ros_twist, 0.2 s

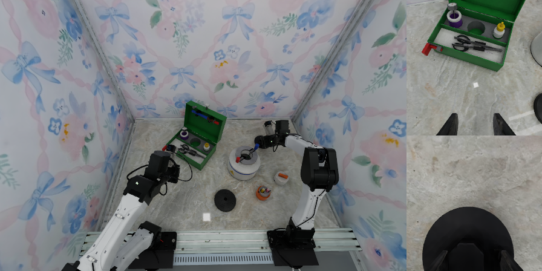R 515 -300 61, 55 14 -82, 24 -97 0, 54. L 257 215 224, 66 -21 -72, -27 -96 3, 39. Camera -94 95 902, 61 -2 -79, -1 -100 1

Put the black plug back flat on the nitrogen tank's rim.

right_twist: {linear: {x: 0.002, y: 0.001, z: 0.000}, angular: {x: 0.00, y: 0.00, z: 0.00}}
right_gripper: {position: 0.054}
left_twist: {linear: {x: 0.000, y: 0.000, z: 0.000}, angular: {x: 0.00, y: 0.00, z: 0.00}}
left_gripper: {position: 0.039}
